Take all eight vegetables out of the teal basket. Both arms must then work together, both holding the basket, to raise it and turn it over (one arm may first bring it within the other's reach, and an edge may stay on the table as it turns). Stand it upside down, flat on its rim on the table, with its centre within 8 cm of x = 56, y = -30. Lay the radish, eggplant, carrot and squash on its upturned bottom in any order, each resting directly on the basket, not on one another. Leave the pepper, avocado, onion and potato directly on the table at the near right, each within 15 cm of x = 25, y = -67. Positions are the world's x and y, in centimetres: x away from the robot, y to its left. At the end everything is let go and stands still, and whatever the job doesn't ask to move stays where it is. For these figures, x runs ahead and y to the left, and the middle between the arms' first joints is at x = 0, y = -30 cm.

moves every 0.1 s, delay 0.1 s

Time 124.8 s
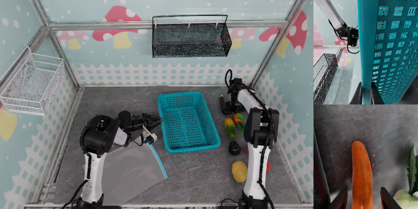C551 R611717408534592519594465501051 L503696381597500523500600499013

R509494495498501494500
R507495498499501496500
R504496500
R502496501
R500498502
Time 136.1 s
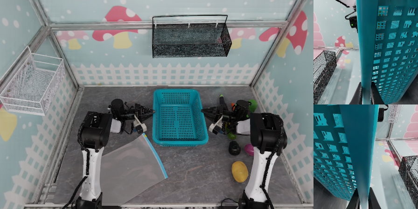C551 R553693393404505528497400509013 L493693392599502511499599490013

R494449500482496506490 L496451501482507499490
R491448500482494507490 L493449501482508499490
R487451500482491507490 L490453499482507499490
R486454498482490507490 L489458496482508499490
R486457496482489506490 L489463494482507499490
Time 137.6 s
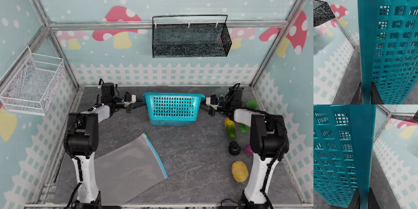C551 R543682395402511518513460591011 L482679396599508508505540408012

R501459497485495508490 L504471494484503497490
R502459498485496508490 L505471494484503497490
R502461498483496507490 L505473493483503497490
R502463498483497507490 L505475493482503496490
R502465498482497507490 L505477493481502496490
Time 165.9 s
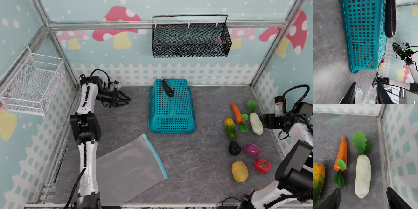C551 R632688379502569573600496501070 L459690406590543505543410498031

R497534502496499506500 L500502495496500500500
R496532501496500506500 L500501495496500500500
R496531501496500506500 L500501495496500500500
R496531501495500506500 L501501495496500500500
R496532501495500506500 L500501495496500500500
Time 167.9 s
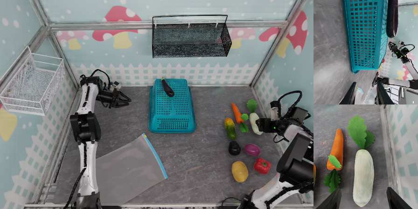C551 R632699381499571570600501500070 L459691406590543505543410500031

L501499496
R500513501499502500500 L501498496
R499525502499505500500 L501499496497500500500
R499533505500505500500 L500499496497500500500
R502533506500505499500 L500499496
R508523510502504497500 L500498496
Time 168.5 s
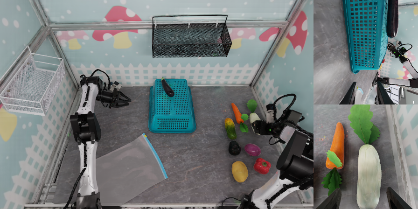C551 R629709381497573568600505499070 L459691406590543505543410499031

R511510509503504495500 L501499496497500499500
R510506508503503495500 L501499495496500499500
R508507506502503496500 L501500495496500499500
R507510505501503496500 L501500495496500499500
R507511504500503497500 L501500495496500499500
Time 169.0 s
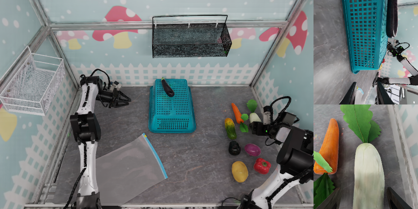C551 R630714384498571570600504499070 L459691406590543505543410499031

R507508503500503497500 L501500495496500499500
R507507503500503497500 L500499495496500499500
R507507504500503496500 L501499495496500499500
R507505504501503496500 L501499495496500499500
R507503503501503496495 L501499495496500499500
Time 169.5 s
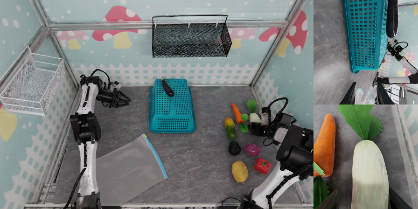C551 R630717385498572570600504498070 L459691406590543505543410499031

R507501502501503497495 L501499495496500499500
R507500500500502497490 L501499495497500499500
R506501499500502497490 L501498495497500499500
R506501499500502497490 L501499495497500499500
R506501499500502497490 L501497496
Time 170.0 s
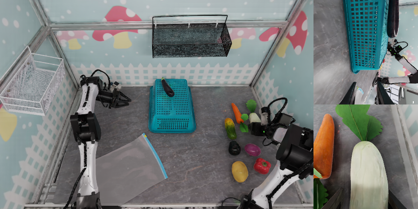C551 R630717386499571570600503498057 L459692406590543505543410500031

R506501499500502497490 L501497496
R504501499499502498490 L500496496
R503501499499501499490 L500496496
R502501499499501499490 L501497496
R501501499500500500490 L501496496
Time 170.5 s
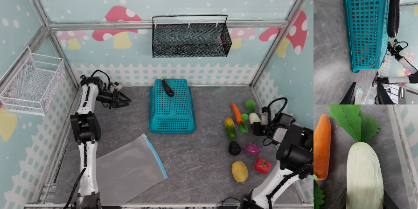C551 R632717386502571570600501496046 L459692405590543504543410500031

R501501499500500500495 L501496497
R500501499500500500495 L500494498
R499501499500500500495 L501494498
R499501499500500500505 L501494497
L501495497
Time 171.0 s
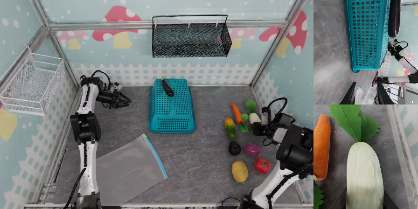C551 R632717386502571570600501496046 L459692405590543504543410500031

L501496497
L500496497
R499481500499499500500 L500496497
R500462499 L500497496
R495443501499497500500 L501499495496500500500
R492427505501495499500 L501500495496500500500
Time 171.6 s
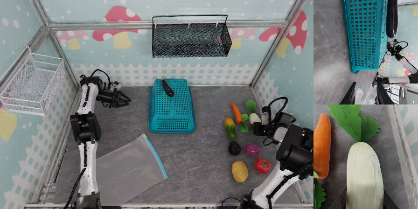C551 R631713385501573568600502496046 L459691406590543505543410499031

R481433511503493499500 L501500495496500500500
R469450512501493500500 L500500495496500500500
R457471512499493501500 L500500495496500500500
R455479512499494501500 L500500495496500500500
R459476515501497501500 L501500495496500500500
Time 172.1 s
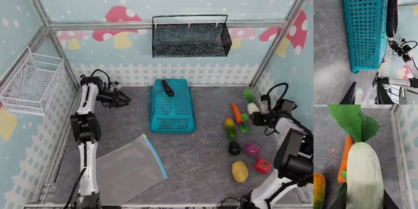C551 R620700390496574567600501506046 L459691406590543505543410499031

R463470518504498500500 L500500495496500500500
R465466520505499500500 L500500495496500500500
R465464521505499500500 L500500495496500500500
R465464521505499500500 L501500495496500500500
R464466521505499500500 L500500495496500500500
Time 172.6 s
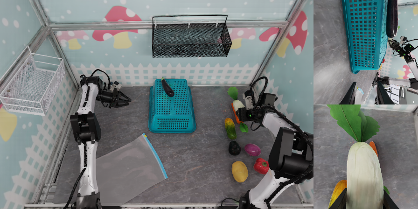C551 R604697396492574566599501511046 L459691406590543505543410499031

R464469520505499500500 L500500495496500500500
R464472519504500501500 L500500495496500500500
R464475520503500501500 L501500495496500500500
R464477521502500501500 L500500495496500500500
R463481521502499501500 L500500495496500500500
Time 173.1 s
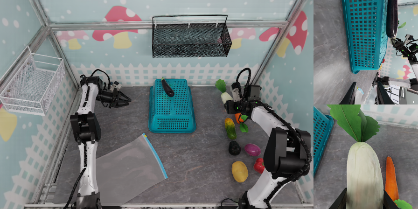C551 R588690404490573568599499516046 L459691406590543505543410499031

R463483519501499501500 L500500495496500500500
R463483518501499501500 L501500495496500500500
R463481519501499501500 L501500495496500500500
R463480520502499502500 L500500495496500500500
R463481519502499502500 L500500495496500500500
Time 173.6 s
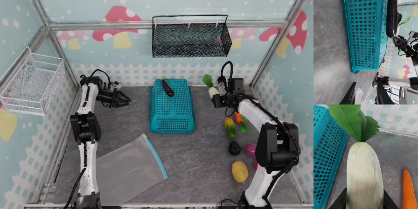C551 R572687411487573567598499521046 L459691406590543505543410499031

R463482519501499502500 L500500495496500500500
R462482518501499501500 L501500495496500500500
R461481518501499501500 L500501495496500500500
R461481517501499501500 L500500495496500500500
R462482517501499501500 L500500495496500500500
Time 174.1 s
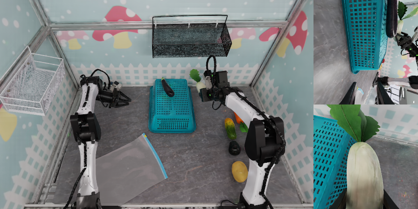C551 R556684418484572567597499525046 L459691406590543505543410499031

R463483517501499502500 L500501495496500500500
R463484516500499501500 L501501495496500500500
R462483515500498501500 L500500495496500500500
R461483515 L500501495496500500500
R461484513500498501500 L500500495496500500500
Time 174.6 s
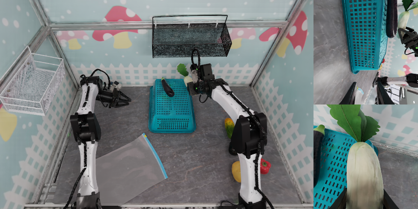C551 R539680426481572567596498530046 L459691406590543505543410499031

R467493511499498501500 L501500495496500499500
R474503509498498501500 L501500495496500499500
R486505503 L501500495496500499500
R494510502 L501500495496500499500
R498508501 L501500495496500499500
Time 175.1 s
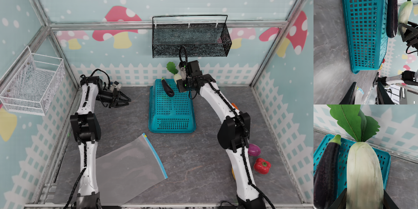C551 R530684430479573564594499533046 L459691406590543505543410499031

R497504502502500502500 L501500495496500499500
R497503503503500502500 L501500495496500499500
R496496505505500503500 L501500495496500499500
R496490506506500503500 L501500495496500499500
R497493503504500503500 L501500495496500499500
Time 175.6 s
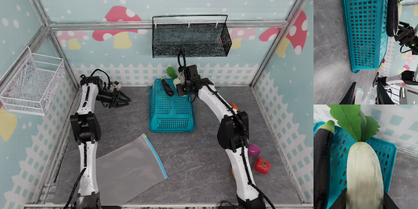C551 R529690431479574564594498533046 L459691406590543505543410499031

R498494500502500502500 L501500495496500499500
R499497498 L501500495496500499500
R499500497 L501500495496500499500
R500501496 L501500495496500499500
R500501495499500501518 L501500495496500499500
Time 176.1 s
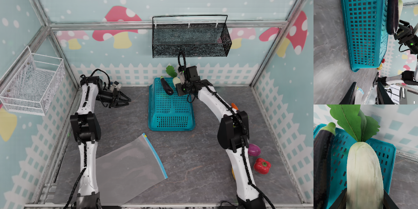C551 R529690432478571567595499533046 L459691406590543505543410499031

R500501494498500501518 L501500495496500499500
R500498494498500501512 L501500495496500499500
R499493496 L500500495496500499500
R499493496 L500500495496500499500
R499493496 L501500495496500499500
R499493496 L501500495496500499500
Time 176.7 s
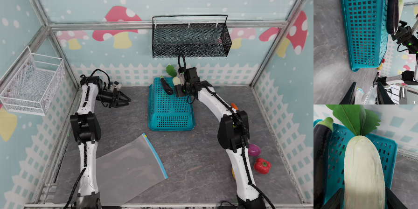C551 R529692431478572566595499532062 L459691406590543505543410499031

R499493496 L501500495496500499500
R499493497 L501500495496500499500
R499493498 L501500495496500499500
R499493500 L501500495496500499500
R499493501 L501500495496500499500
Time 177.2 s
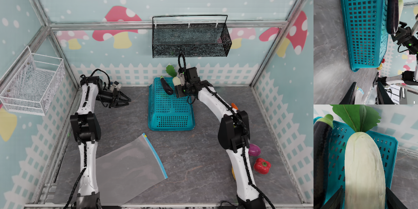C551 R529692430478574564595500532062 L459691406590543505543410499031

R498493502 L501500495496500499500
R499493503 L501500495496500500500
R499494503 L501500495496500500500
R499494503 L501500495496500500500
R499495503 L500500495496500500500
R499496503 L500500495496500500500
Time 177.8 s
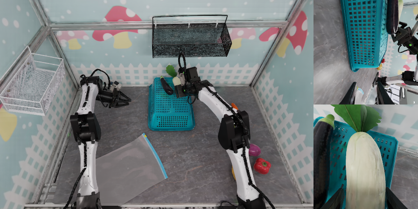C551 R529692430478574564595500532062 L459691406590543505543410499031

R499496503 L500500495496500500500
R499496503 L500500495496500500500
R499496502 L500500495496500500500
R499497502 L500500495496500500500
R500498501 L501500495496500500500
L501500495496500500500
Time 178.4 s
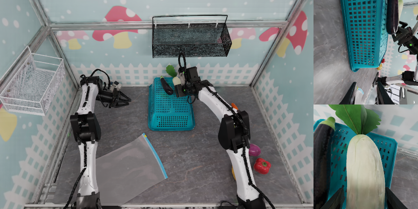C551 R529691430478573565595500532062 L459691406590543505543410499031

R502482493 L500500495496500500500
R505467486499501499500 L500500495496500500500
R510456479497502499500 L500500495496500500500
R515451475496504498500 L501500495496500500500
R527469474494505498500 L500500495496500500500
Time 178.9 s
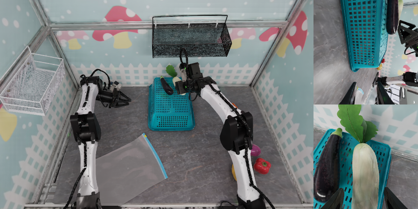C551 R530677427477570567595500533062 L459691406590543505543410499031

R538490474491507497500 L500500495496500500500
R546513476489507497500 L500500495496500500500
R552527480488507497500 L501500495496500500500
R552531482489507497500 L501500495496500500500
R547525484492505498500 L500500495496500500500
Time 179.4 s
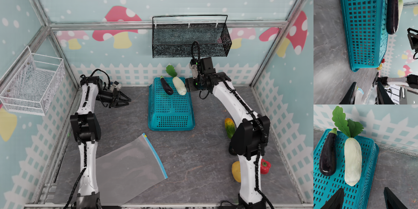C551 R545673418483575564597501525062 L459691406590543505543410499031

R542517486494504499500 L500500495496500500500
R541512487496503499500 L500500495496500499500
R542512488496502499500 L500500495496500500500
R543516486495502499500 L500500495496500500500
R543518486495502499500 L501499495496500499500
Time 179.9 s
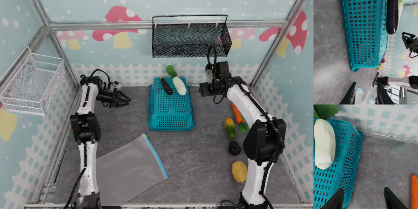C551 R562675413487578561598501519062 L459691406590543505543410499031

R542519485494502499500 L501500495496500499500
R541518485494502499500 L501499495496500500500
R541518485494501499500 L500500495496500500500
R541519484494501499500 L500500495496500499500
R541519483494501499500 L500499495496500499500
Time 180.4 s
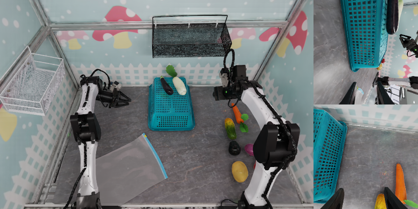C551 R580678407491580559599501513062 L459691406590543505543410499031

R541520483494501499500 L501499495496500500500
R540519483494501499500 L501499495496500500500
R540520483493501500500 L501499495496500499500
R540520483493501500500 L500499495496500499500
R538525482492502500500 L501500495496500500500
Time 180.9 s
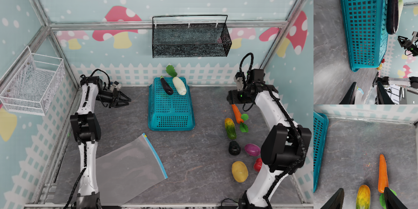C551 R597680403496582557600500507062 L459691406590543505543410499031

R537530480491502500500 L501500495496500500500
R522527484492500501500 L501499495496500499500
R517530487492500501500 L500499495496500499500
R513533491493500501500 L500499495496500500500
R513538491492501502500 L501500495496500500500
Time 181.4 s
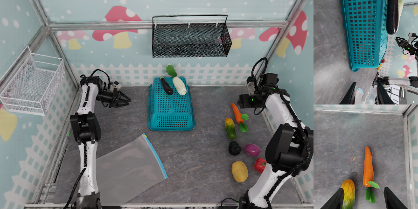C551 R608684399499584555600499504062 L459691406590543505543410499031

R511534493493501502500 L501500495496500499500
R508534495493501502500 L500499495496500500500
R504537496492500502500 L500499495496500500500
R502540496492500502500 L501500495496500500500
R503542496491500502500 L501499495496500499500
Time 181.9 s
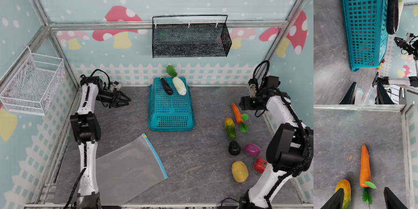C551 R611687399500584555600499502062 L459691406590543505543410499031

R503542495491501502500 L500499495496500499500
R503541495491501502500 L500499495497500500500
R503540494491501502500 L501499495497500500500
R504540494491501502500 L501500495497500500500
R504537494491501502500 L500500495497500500500
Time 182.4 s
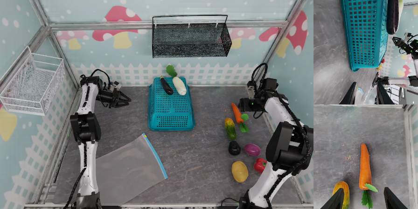C551 R611691399500584554600499502062 L459692406590543505543410500031

R503535493491501502500 L500497496
R503532493491501502500 L500494498
R503532492491501502500 L501494497
R503532492491501502500 L500494498
R503532492491501502500 L500494498
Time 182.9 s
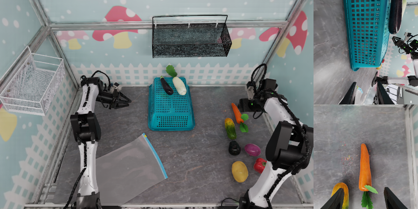C551 R611693400500584554600499502062 L459693405590543504543410502031

R503528492492501502500 L500494498
R502518493494501501500 L500494498
R501506496 L500495498
R500500497 L500498499
R500500498 L500502499
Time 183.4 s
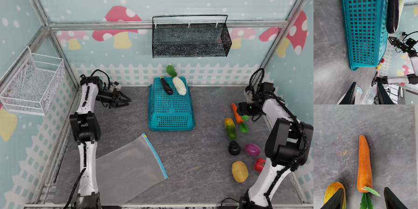C551 R612700398499588548600501501062 L459690405590543505543410500031

L500503499
L500503499
L500503499
R500498501 L500503499
R500498502 L500504498
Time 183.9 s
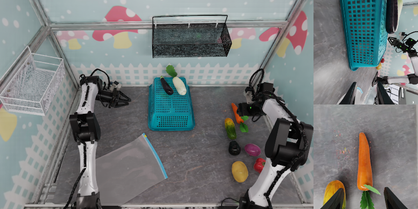C551 R612700397499588547600501501062 L459690405590543505543410499031

R500498502 L500505497496500499500
R500498502 L500506497496500499500
R500497502 L501505497496500499500
R500498502 L501506496496500499500
R500498502 L501506496496500499500
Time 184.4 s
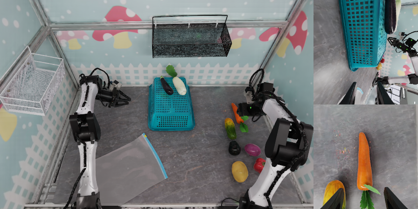C551 R612700397499588547600501501062 L459690406590543505544410499031

L501506496496500499500
L501503497497500499500
L500501498
hold
L501501498
